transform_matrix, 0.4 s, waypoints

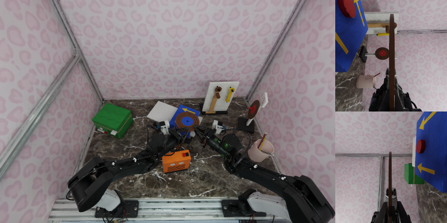R 311 -79 244, 71 71 1, 0 1 -100, 14. L 299 -34 246, 65 -76 0, -1 -1 100, 3. Camera -111 64 887, 64 -1 -77, -1 -100 0
right matrix: 0.706 0.003 0.708 0.311 -0.708 0.012 0.706 -0.079 -0.006 -1.000 0.011 0.244; gripper: 0.014
left matrix: 0.763 -0.006 0.647 0.299 0.647 -0.009 -0.763 -0.034 0.010 1.000 -0.003 0.246; gripper: 0.003

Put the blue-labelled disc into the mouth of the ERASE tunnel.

right matrix: 0.706 0.006 0.708 0.310 -0.708 0.014 0.706 -0.080 -0.006 -1.000 0.014 0.246; gripper: 0.000
left matrix: 0.766 0.000 0.642 0.299 0.642 -0.005 -0.766 -0.034 0.004 1.000 -0.004 0.246; gripper: 0.030
